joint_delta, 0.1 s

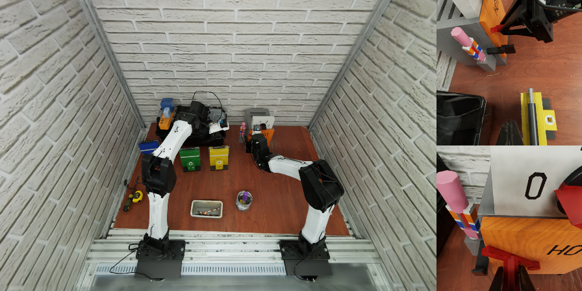R joints 27 109 66 17 26 8, 506 -131 150, 91 -2 -41, 0 -100 6, 14. L joints -17 122 119 -56 36 64, 467 60 221, 23 -69 -69, -97 -8 -25, 0. Camera -117 68 885, 62 0 -78, 0 -100 1

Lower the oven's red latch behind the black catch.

R505509505501515483496
